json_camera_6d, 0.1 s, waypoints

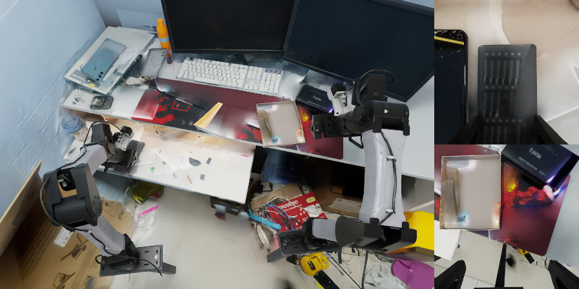R 336 -50 746, -3 3 100, 100 -7 3, 92. L -367 51 1019, 10 11 99, 96 24 -13, 59. Camera 936, -2 -49 -87
{"right": {"position": [0.336, -0.050, 0.746], "rotation": [-0.074, -0.997, 0.031, 0.997, -0.073, 0.033], "gripper": 0.092}, "left": {"position": [-0.367, 0.051, 1.019], "rotation": [0.254, -0.964, 0.083, 0.962, 0.243, -0.126], "gripper": 0.059}}

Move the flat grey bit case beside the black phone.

{"right": {"position": [0.336, -0.050, 0.746], "rotation": [-0.074, -0.997, 0.031, 0.997, -0.073, 0.033], "gripper": 0.092}, "left": {"position": [-0.362, 0.041, 1.030], "rotation": [0.275, -0.962, -0.005, 0.949, 0.272, -0.162], "gripper": 0.048}}
